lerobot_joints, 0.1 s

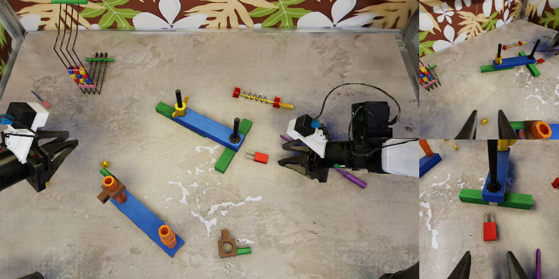R joints -1 100 40 -4 -55 -56, 316 -166 50, 24 81 -54, 94 -33 -7, 39. L joints 20 55 33 -20 53 37, 278 264 187, 68 -60 -41, -66 -75 0, 24. Camera -6 -5 720, 48 1 -88, 1 -100 -1
{"right_j1.pos": -0.8, "right_j2.pos": 99.7, "right_j3.pos": 40.3, "right_j4.pos": -4.5, "right_j5.pos": -54.7, "right_j6.pos": -55.6, "right_grip.pos": 42, "left_j1.pos": 20.3, "left_j2.pos": 55.3, "left_j3.pos": 32.6, "left_j4.pos": -20.4, "left_j5.pos": 53.0, "left_j6.pos": 36.7, "left_grip.pos": 25}

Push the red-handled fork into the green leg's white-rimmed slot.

{"right_j1.pos": 0.2, "right_j2.pos": 102.1, "right_j3.pos": 38.9, "right_j4.pos": 2.5, "right_j5.pos": -56.8, "right_j6.pos": -57.1, "right_grip.pos": 43, "left_j1.pos": 20.3, "left_j2.pos": 55.3, "left_j3.pos": 32.6, "left_j4.pos": -20.4, "left_j5.pos": 53.0, "left_j6.pos": 36.7, "left_grip.pos": 25}
